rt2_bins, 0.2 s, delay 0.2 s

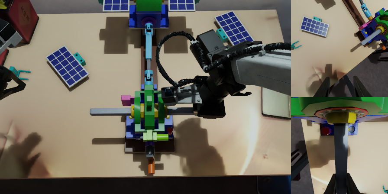R 289 -140 160, -2 18 -98, 100 0 -2, 16. L 301 280 308, 29 -37 -88, -57 -81 16, 40. Camera 12 -7 856, 41 0 -91, -1 -100 -1

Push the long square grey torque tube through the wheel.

0 127 128 128 129 130 128 255 128 128 128 128 128 128 148
